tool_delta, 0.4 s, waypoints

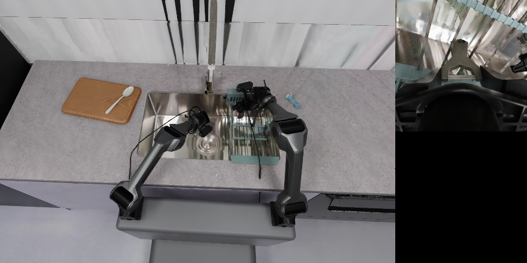R 220 989 680, -22 93 30, -93 -10 -36, 54. L -55 1160 699, -31 86 41, 72 -8 69, 43. Camera 1177, -1 87 48, 100 1 0

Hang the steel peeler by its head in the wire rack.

R496498505515496535459 L500501505499499499499
